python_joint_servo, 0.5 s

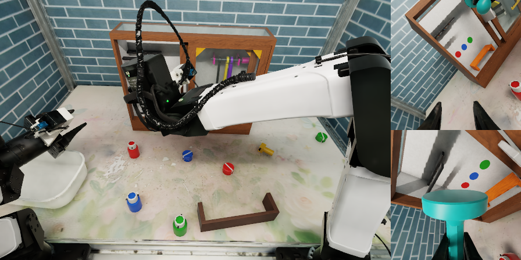R joints 63 106 76 10 42 75, 339 103 244, 92 30 -26, -6 -54 -84, 18. L joints 26 53 5 43 55 46, 274 287 186, 88 -48 -6, -38 -63 -68, 41. Camera -118 -12 522, 74 -2 -68, 1 -100 3
right.servo_j([1.092, 1.849, 1.319, 0.172, 0.738, 1.303])
right.gripper.move(0.018)
left.servo_j([0.460, 0.919, 0.081, 0.757, 0.959, 0.810])
left.gripper.move(0.041)

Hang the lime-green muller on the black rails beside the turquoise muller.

right.servo_j([1.096, 2.000, 1.379, 0.350, 1.015, 0.816])
right.gripper.move(0.000)
left.servo_j([0.616, 0.922, 0.237, 0.232, 0.832, 0.754])
